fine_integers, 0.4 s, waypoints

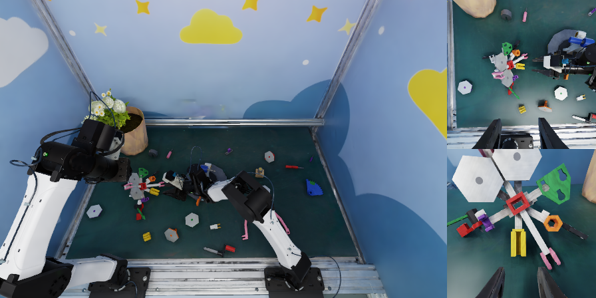R 335 192 54, 7 95 -32, 100 -8 -2, 33. L 242 257 330, 45 0 -89, 1 -100 1, 41. Camera -122 -54 889, 63 0 -77, 0 -100 0
33494,19194,5433,-15192,-13783,-10762,3308,24182,25728,33028,30519,184,7247,4081

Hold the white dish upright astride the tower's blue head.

33320,19279,5524,-14781,-13916,-10858,3180,24155,25737,33020,30519,184,7249,4001
